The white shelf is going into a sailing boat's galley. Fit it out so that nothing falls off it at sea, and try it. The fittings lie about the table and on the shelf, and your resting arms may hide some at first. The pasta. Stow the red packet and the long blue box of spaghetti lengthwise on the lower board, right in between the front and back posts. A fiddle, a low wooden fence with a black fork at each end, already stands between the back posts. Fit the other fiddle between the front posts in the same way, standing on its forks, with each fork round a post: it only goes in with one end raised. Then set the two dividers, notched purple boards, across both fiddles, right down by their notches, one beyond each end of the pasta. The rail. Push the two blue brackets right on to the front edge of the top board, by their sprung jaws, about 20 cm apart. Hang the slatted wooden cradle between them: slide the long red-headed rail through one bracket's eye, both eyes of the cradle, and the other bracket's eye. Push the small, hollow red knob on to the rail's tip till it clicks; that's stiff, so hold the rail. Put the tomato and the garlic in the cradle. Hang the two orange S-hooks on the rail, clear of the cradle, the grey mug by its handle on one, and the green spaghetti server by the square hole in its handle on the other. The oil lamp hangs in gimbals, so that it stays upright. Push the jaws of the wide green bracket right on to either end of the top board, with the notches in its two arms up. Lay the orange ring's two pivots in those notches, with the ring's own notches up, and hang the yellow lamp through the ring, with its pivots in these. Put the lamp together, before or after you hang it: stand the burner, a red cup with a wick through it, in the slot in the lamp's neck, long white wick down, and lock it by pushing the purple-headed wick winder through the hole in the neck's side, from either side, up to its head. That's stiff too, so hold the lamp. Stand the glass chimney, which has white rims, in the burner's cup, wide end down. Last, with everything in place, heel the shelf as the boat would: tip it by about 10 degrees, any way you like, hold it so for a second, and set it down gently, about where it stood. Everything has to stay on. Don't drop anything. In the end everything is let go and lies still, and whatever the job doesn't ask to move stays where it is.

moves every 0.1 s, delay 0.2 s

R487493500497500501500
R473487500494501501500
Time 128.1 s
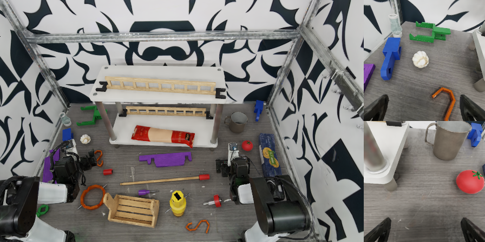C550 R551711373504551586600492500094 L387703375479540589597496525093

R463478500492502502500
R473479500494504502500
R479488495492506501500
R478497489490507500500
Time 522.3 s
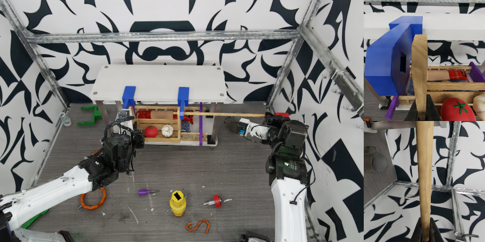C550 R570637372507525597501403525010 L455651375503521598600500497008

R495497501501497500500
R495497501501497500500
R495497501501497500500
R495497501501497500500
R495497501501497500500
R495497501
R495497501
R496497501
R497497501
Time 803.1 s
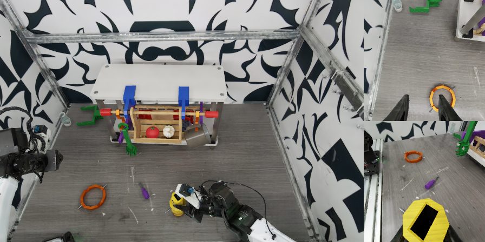C550 R492689318415543530533498594041 L386667347494581558600501510040

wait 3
R498492501502499502490
R496484503505499505490
R496484503505499505490
R496485503505499505490
R496485503504499505490
R496485503504499505490
R496485503504499505490
R496485503504499505490
R496485503505499505490
R496485502504499504490
R495485502504499504490
R496485502504499504490
R496485502504499504490
R496485502504499504490
R495485502504499504490
R495485502504499504490
R496485502504499504490
R496485502504499504490
R496485502504499504490
R496485502504499504490
R496485502504499504490
R496485502504499504490
R496485502504499504490
R496486502504499504490
R494468503506499506490
R493452504507499508490
R493440504507499508490
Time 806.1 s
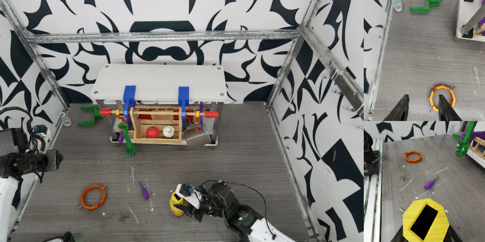C550 R492688318415542531533498594041 L386667347494581558600501510040

R494439503506499507490
R497453499502499503490
R500468497
R502486496496499497490
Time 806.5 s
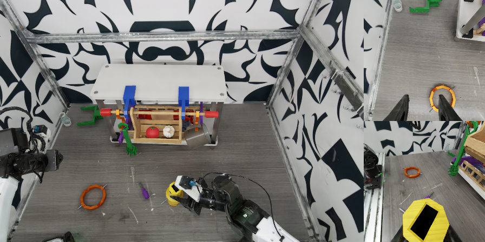C550 R490669321411532534533492594041 L386667347494581558600501510040

R502497496495500497490
R502501497496500497490
R501501498497500497490
R501497499
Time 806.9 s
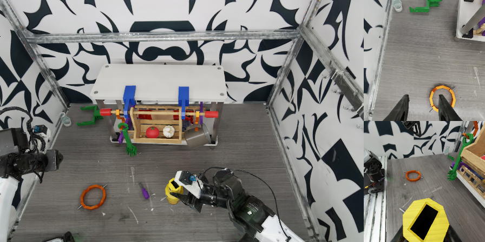C550 R491666319412535532532494595041 L386667347494581558600501510040

R500493500499500499490
R499492500
R499493500499500500490
R499493500
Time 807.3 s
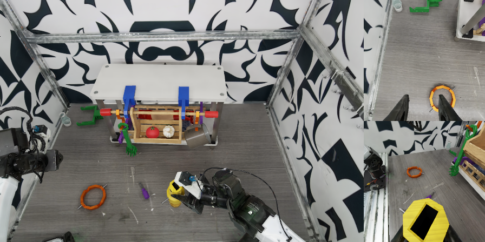C550 R492666319413538531532496595041 L386667347494581558600501510040

R500494501499501499490
R499493500
R499493501
R500495502499501499490
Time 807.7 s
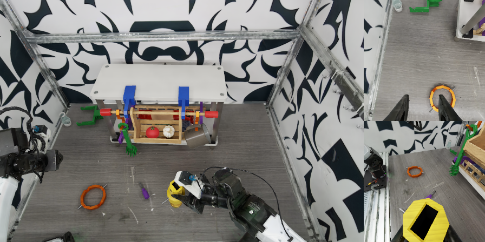C550 R492666318413539531532496595041 L386667347494581558600501510040

R501497501498501498490
R501497501498501498490
R501497500
R501496500498501499490
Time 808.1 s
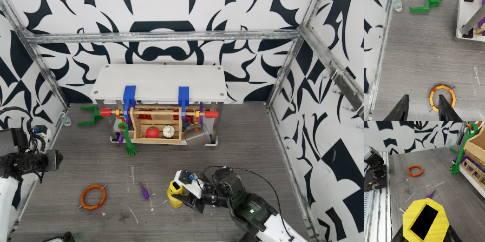C550 R492665318414541530532497595041 L386667347494581558600501510040

R500496500
R500495501
R499495502
R499496502
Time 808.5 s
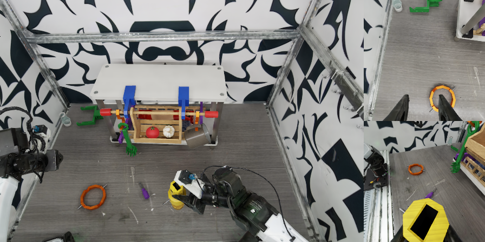C550 R492665318414542530532498595041 L386667347494581558600501510040

R499496502
R499496502
R499496502
R499496502
R499496502
R499496502
R499496502
R499497501
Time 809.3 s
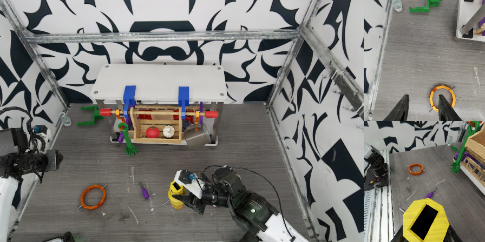C550 R492665318414543529532498595041 L386667347494581558600501510040

hold
hold
hold
hold
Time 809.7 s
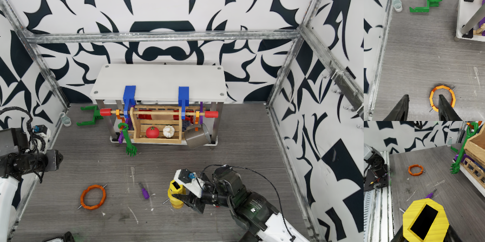C550 R492664318414542530532498595041 L386667347494581558600501510040

hold
hold
hold
hold
hold
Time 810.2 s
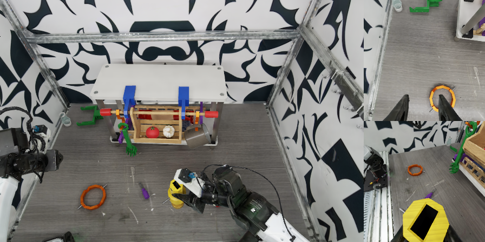C550 R492664318415542530533499594041 L386667347494581558600501510040

R499503505500506500490
R498506510500511500490
R497510515500516500490
R497512520501519501490
R498515524501522501490
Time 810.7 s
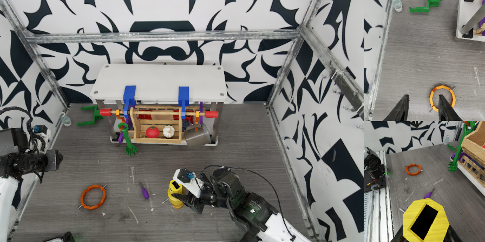C550 R492665319417543535538499592041 L386667347494581558600501510040

R499517525501523501490
R500514526501524502490
R500511527502524503490
R501510527503524503490
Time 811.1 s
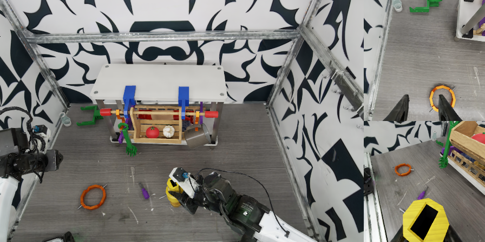C550 R490670323425546548553499585041 L386667347494581558600501510040

R501509527503525504490
R502509526503525504490
R503509526503525504490
R504509526504525504490
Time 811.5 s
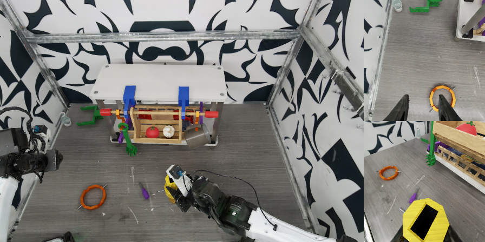C550 R488673328435546561568499573041 L386667347494581558600501510040

R505509525504526503490
R506509524504526503490
R507508524504526503490
R507504525505526504490
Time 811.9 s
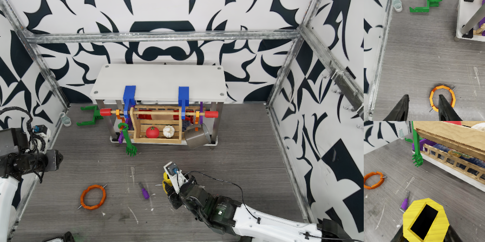C550 R486679333448547572581498559041 L386667347494581558600501510040

R506500525505526504490
R505499523506525505490
R506500521506522505490
R509500516506518504490
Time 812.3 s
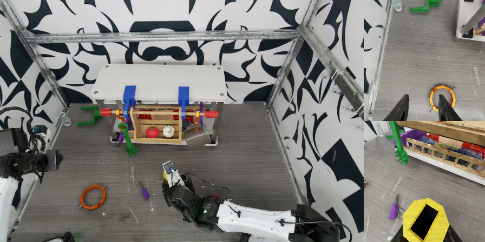C550 R485684338463548580590498543041 L386667347494581558600501510040

R511503512506514502490
R511503509506511501490
R511504507505508501490
R512505505504507499490
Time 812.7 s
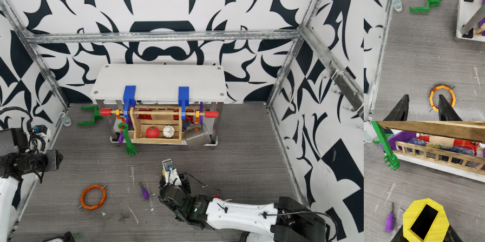C550 R485686341470545584594500534041 L386667347494581558600501510040

R513508504504507498490
R515513503503507496490
R516517503503507496490
R517518502503506495490
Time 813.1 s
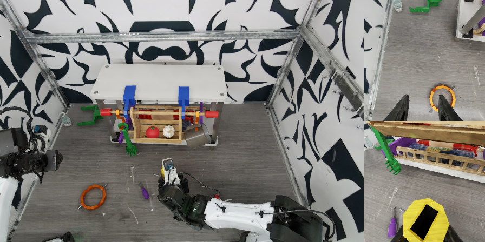C550 R483685342469543585594503533041 L386667347494581558600501510040

R516515502503506496490
R516510502503506496490
R515506503503506496490
R515506503503506496490
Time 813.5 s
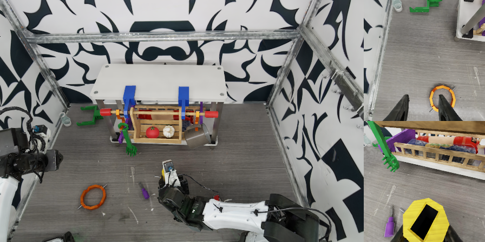C550 R484688342469544585594503533041 L386667347494581558600501510040

R516507502503506496490
R516507502503506496490
R516507502503506496490
R516507502503506496490
R516507502503506495490
R514506502503505496490
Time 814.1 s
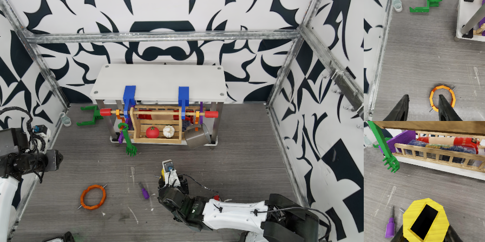C550 R484688342469543585595503532041 L386667347494581558600501510040

R512504502503505496490
R512504502502505496490
R512505502502505496490
R512505502502504496490
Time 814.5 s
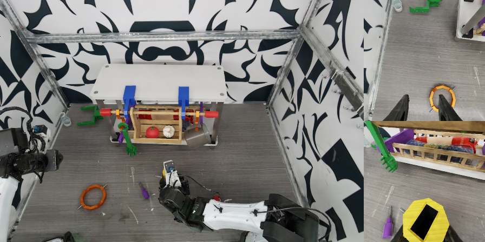C550 R485689342471543585595502532041 L386667347494581558600501510040

R512505502502504496490
R512505502502504496490
R512505502502504496490
R511505502502504496490
R510504502502504496490
R508503501501503497490
R507503501501502497490
